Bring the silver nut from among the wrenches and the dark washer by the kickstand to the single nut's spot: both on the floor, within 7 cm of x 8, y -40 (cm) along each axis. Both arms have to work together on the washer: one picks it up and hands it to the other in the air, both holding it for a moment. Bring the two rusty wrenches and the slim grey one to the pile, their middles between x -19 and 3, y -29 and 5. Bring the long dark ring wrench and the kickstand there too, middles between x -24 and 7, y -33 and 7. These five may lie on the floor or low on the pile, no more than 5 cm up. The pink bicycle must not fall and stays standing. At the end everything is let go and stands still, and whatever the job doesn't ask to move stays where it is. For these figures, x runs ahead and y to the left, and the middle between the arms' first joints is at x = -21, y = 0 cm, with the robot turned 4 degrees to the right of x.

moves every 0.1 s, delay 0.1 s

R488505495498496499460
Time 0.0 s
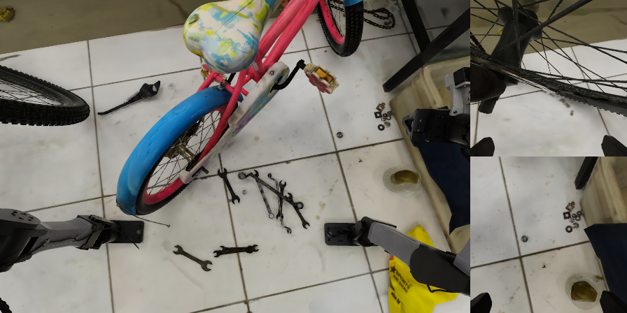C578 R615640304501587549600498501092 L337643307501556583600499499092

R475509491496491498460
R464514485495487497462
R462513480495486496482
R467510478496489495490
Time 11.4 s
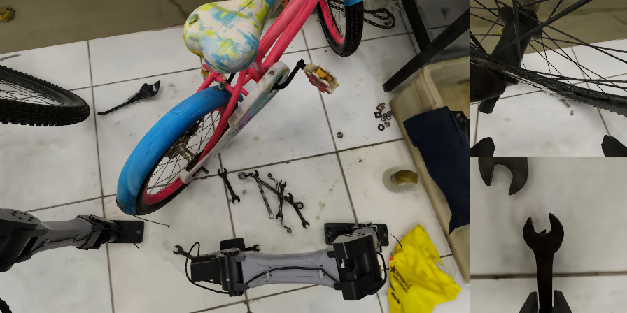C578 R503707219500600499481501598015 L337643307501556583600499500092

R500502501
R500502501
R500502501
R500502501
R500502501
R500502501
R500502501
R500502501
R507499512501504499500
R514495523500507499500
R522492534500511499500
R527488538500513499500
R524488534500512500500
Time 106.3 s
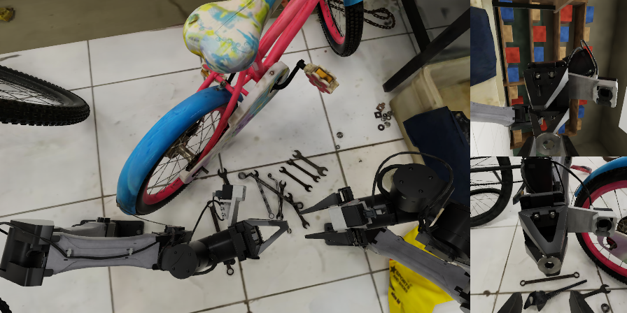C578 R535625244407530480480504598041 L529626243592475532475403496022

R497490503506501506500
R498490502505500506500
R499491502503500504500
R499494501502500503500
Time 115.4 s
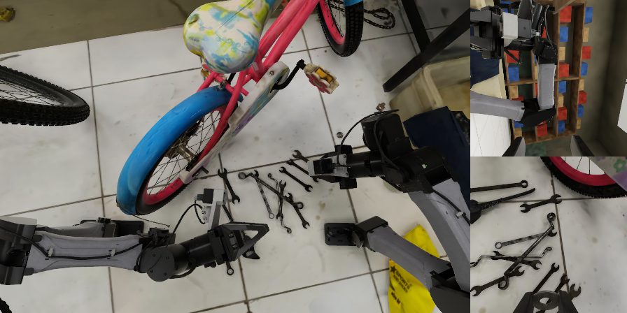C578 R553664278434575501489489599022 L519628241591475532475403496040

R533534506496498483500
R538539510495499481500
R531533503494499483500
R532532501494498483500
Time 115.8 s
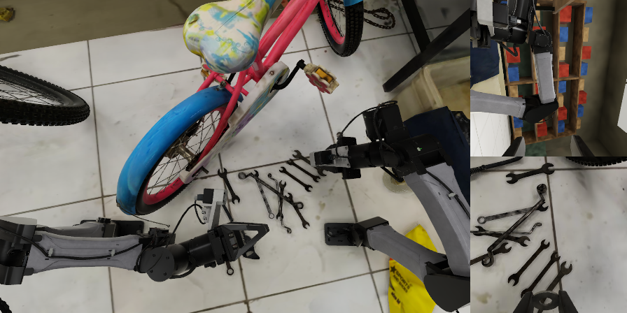C578 R561671285443582502488489599022 L519628241591475532475403496040

R534531503495498483500
R540535508494499482500
R533530503494498485500
R533528503494498485500
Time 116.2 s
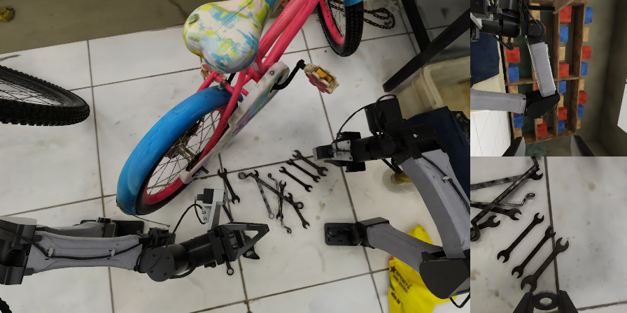C578 R568678289452588503487490599022 L519628241591475532475403496040

R534528505495497485500
R539531509495498483500
R532525505495498486500
R533524505496497486500
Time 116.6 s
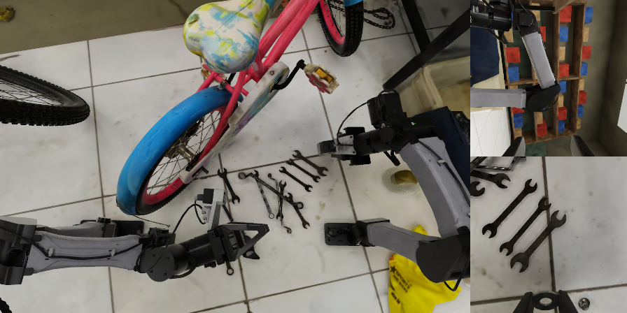C578 R576685295462592502485492599022 L519628241591475532475403496040

R536524506496497485500
R541528510495498484500
R533523505495498486500
R534521506495497486500
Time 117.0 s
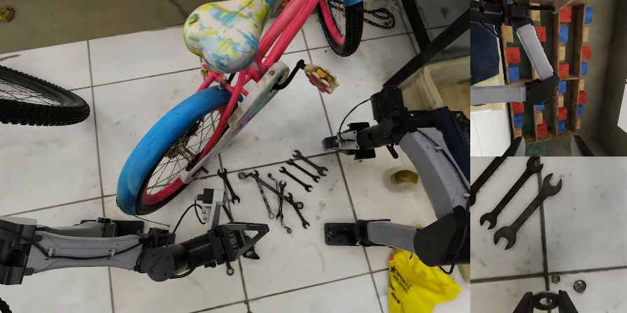C578 R585692300471596502483493598022 L519628241591475532475403496040

R536520507496497486500
R541523511495498484500
R534517508496498487500
R534516509497497487500
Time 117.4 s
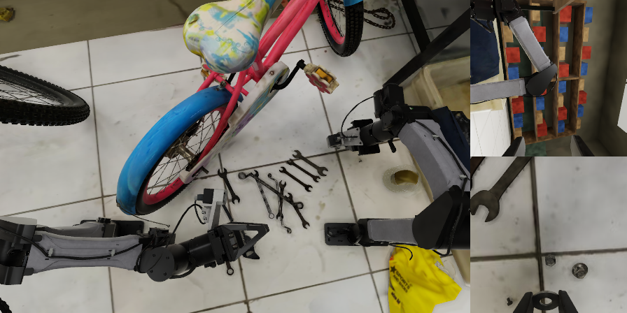C578 R593699304481598501482496598022 L519628241591475532475403496040

R534516509497497487500
R536518509496498486500
R528514504495498488500
R522514500495498491500
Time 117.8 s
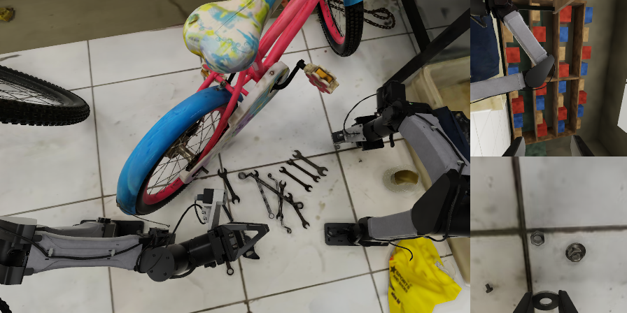C578 R601704309490599502480496598022 L519628241591475532475403496040

R517514497495499493500
R516516496495499493500
R514517493494500494500
R513516489493500494500
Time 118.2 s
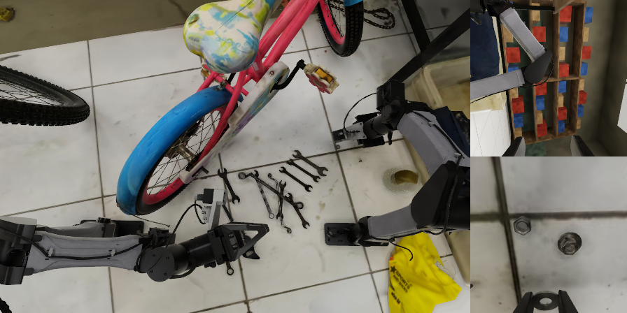C578 R604708313494600504478494597022 L519628241591475532475403496040

R511516485492500495500
R510517481491500496500
R509519479490500496500
R509519479490500496500
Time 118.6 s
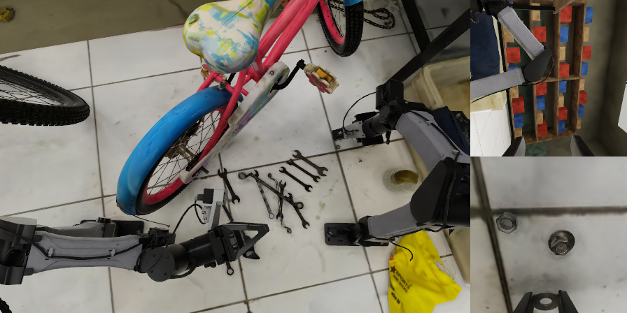C578 R605710315495600507478492597022 L519629241592475532475403496040

R508518480490500496500
R508515480490500497500
R508512480490501497500
R508510479490501497500
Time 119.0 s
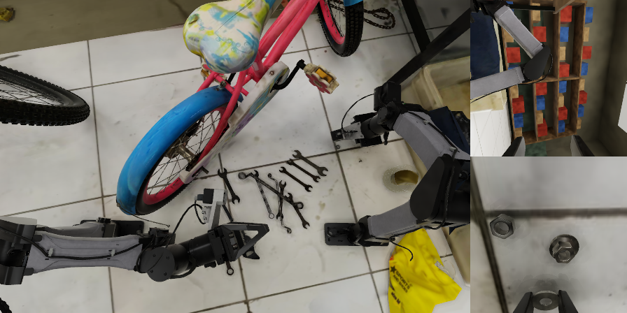C578 R605712315495600507478493597022 L519629241592475532475403496040

R508510478490501496500
R507510478490501496500
R507510477490501496500
R506508479490501497500
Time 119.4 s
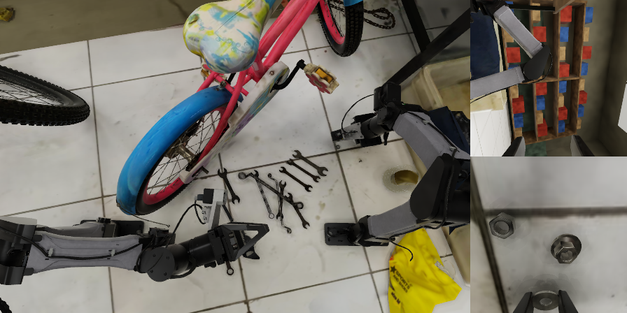C578 R606713314496600506478494597022 L519629241592475532475403496040

R505505483492500498500
R503502487494500499500
R501500491496500500500
R499500494
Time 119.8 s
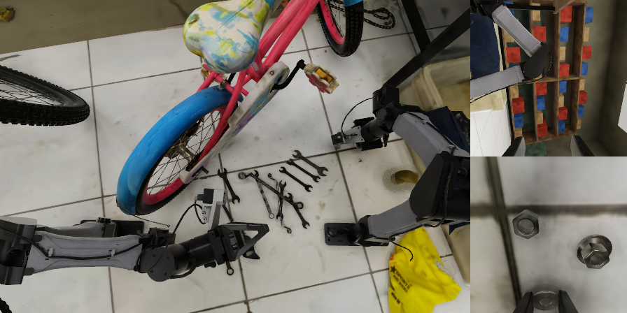C578 R607715310499600499479501598022 L519629241592475532475403496040

R499500497
hold
hold
hold
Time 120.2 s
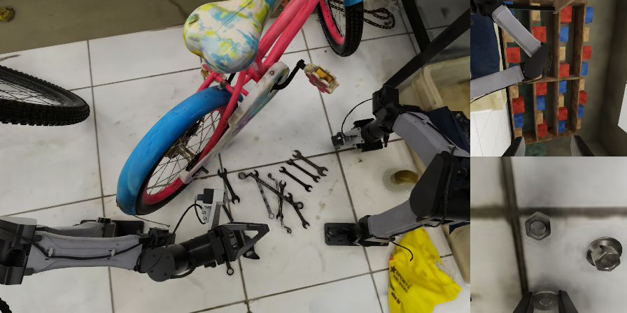C578 R607715309498600498479502598022 L519629241592475532475403496040

hold
R499499501501500500520
R500499501501500500520
R500486501500500500513
R500473502
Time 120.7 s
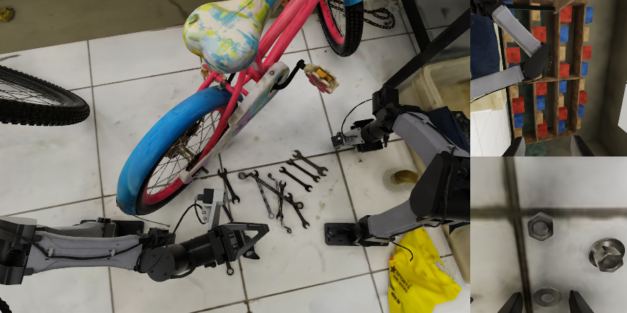C578 R607715309498600497478503598041 L519629241592475532475403496040

R500457503
R500443507503500500500
R500438507505500500500
R500439503504500500500
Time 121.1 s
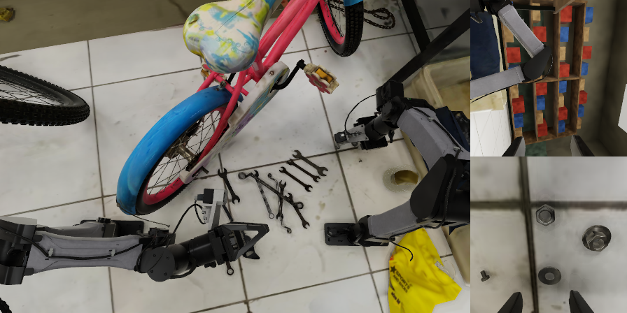C578 R607705310498600496478504598041 L519629241592475532475403496040

R499456499
R499472498
R499483498
R499485501503500500500
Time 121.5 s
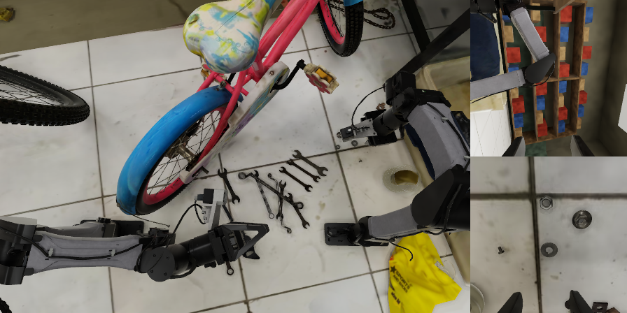C578 R607697308498600494478506597041 L519629241592475532475403496040

R499485505505500500500
R499485506505500500500
R499485506505500500500
R500488506504500500500
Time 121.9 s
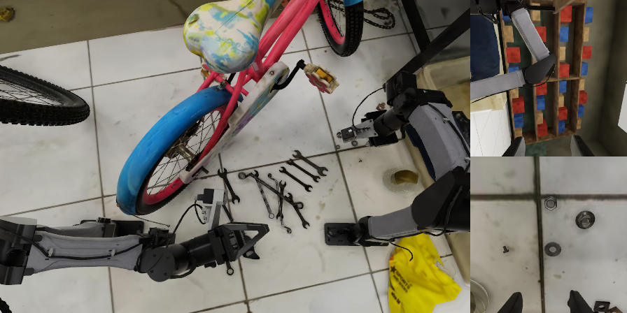C578 R607696308498600495478505597041 L519629241592475532475403496040

R499494503
hold
hold
hold
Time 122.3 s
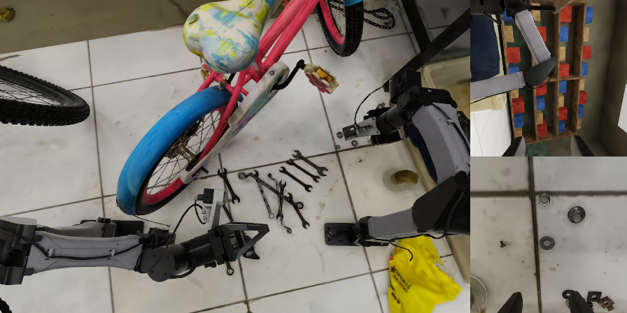C578 R608693309498600497478502598041 L519629241592475532475403496040

hold
hold
hold
hold
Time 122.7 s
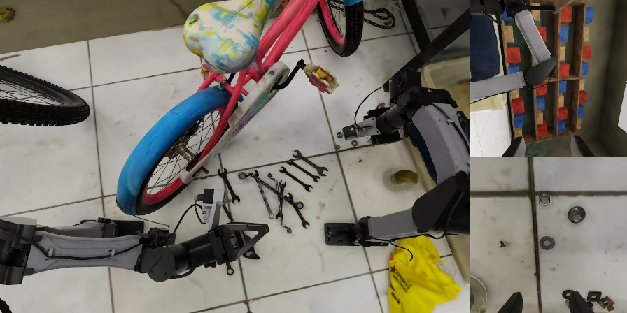C578 R608693309498600497478502598041 L519629241592475532475403496040

hold
hold
hold
hold
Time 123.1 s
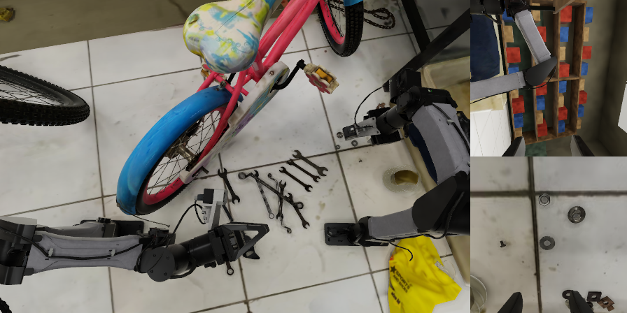C578 R608693309498600497478502598041 L519629241592475532475403496040

hold
hold
hold
hold
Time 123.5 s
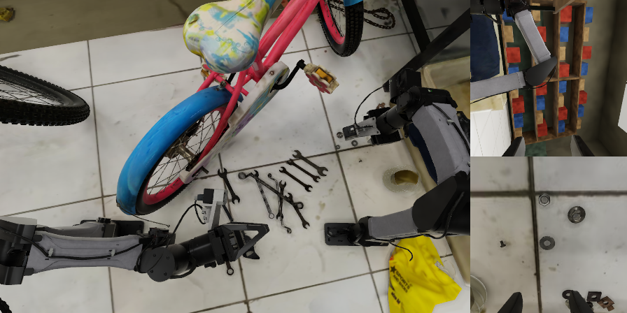C578 R608693309498600497478502598041 L519629241592475532475403496040

done
